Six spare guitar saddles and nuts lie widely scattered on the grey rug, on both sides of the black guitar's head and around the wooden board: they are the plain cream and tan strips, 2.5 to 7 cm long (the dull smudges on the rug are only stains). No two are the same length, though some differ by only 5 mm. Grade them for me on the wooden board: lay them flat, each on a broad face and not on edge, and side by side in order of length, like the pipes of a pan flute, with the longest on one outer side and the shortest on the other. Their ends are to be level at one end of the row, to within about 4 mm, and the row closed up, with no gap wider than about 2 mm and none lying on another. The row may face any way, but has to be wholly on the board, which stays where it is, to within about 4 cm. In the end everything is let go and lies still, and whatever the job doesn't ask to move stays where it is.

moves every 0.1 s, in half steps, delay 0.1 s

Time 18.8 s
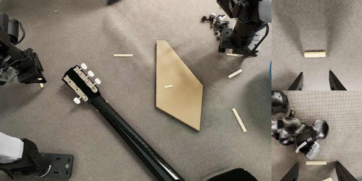C569 R548678336501600498598499479061 L390672328506600500462503592042

R496510494 L482504493496496506500
R496510494 L488502495
R496510494 L494500496
R496510494 L496500498
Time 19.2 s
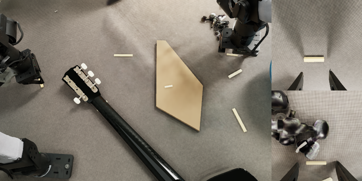C569 R548678336501600498598499479061 L388672327503600499460502592042

R496510492 L500500498
R496510492
R496510492
R496510492
R496506492498500498494
R496502492498500498494
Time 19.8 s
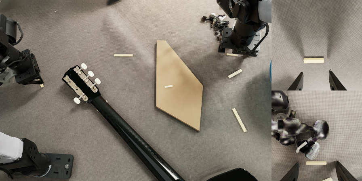C569 R548678336501600499598499479059 L387672327503600499460502592042

R498502494498500500488
R500502496498500500488
R502502496498502498488
R502502496498502498488
